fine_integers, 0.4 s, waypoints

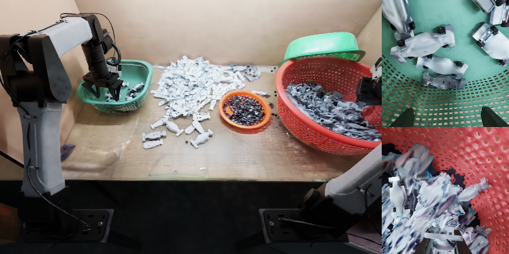R 353 -594 112, 33 -27 -91, -42 -90 11, 24. L 425 302 67, -18 4 -98, -21 -98 0, 75. Camera -84 -11 549, 60 0 -80, 0 -100 0
35330,-59359,11158,28253,-5966,5714,2404,42467,30193,6665,-30856,3335,2863,7501

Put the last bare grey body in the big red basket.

35525,-59696,11258,28230,-5953,5857,1699,42467,30192,6665,-30844,3359,2939,7410
